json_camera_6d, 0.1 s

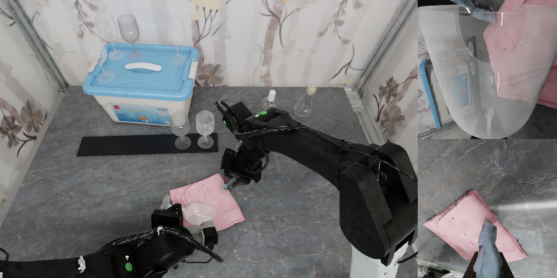R 60 116 708, -28 62 73, 93 35 6, 21. L -81 178 653, 18 -39 90, -5 91 41, 6. Camera 712, -1 -58 -81
{"right": {"position": [0.060, 0.116, 0.708], "rotation": [0.220, -0.702, 0.677, 0.935, 0.350, 0.059], "gripper": 0.021}, "left": {"position": [-0.081, 0.178, 0.653], "rotation": [0.983, 0.115, -0.146, -0.046, 0.912, 0.408], "gripper": 0.006}}

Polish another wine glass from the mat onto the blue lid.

{"right": {"position": [0.066, 0.135, 0.715], "rotation": [0.218, -0.665, 0.714, 0.945, 0.327, 0.016], "gripper": 0.000}, "left": {"position": [-0.089, 0.188, 0.660], "rotation": [0.982, 0.155, -0.103, -0.103, 0.912, 0.396], "gripper": 0.000}}
